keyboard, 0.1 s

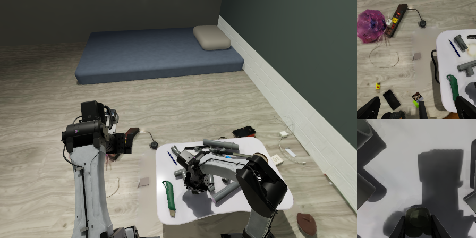R 95 825 328, 2 100 -3, 97 -3 -26, 32. L -215 533 368, -1 88 48, 100 -1 3, 95. Camera 847, 1 72 69, 100 -2 0

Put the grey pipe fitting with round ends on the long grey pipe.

R> a1 r10 w2 j1 x32
